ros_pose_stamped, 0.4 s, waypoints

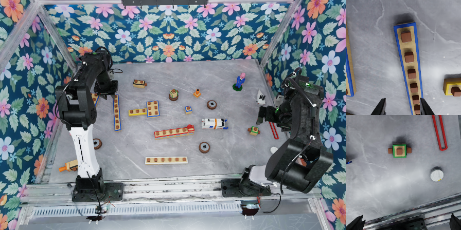R 208 -402 182, 6 -2 -100, -34 -94 0, 96. L 434 299 91, -1 2 -100, -1 -100 -2, 36. Camera -148 10 877, 51 -2 -86, -3 -100 1
right_pose: {position: {x: 0.2077, y: -0.4019, z: 0.1823}, orientation: {x: 0.984, y: -0.174, z: 0.033, w: 0.006}}
right_gripper: {position: 0.0962}
left_pose: {position: {x: 0.4342, y: 0.2988, z: 0.0910}, orientation: {x: -1.000, y: 0.002, z: 0.005, w: 0.009}}
left_gripper: {position: 0.0358}

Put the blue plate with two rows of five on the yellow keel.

right_pose: {position: {x: 0.2077, y: -0.4019, z: 0.1824}, orientation: {x: 0.984, y: -0.173, z: 0.033, w: 0.006}}
left_pose: {position: {x: 0.4491, y: 0.4369, z: 0.0849}, orientation: {x: -0.998, y: 0.066, z: 0.003, w: 0.003}}
left_gripper: {position: 0.0348}
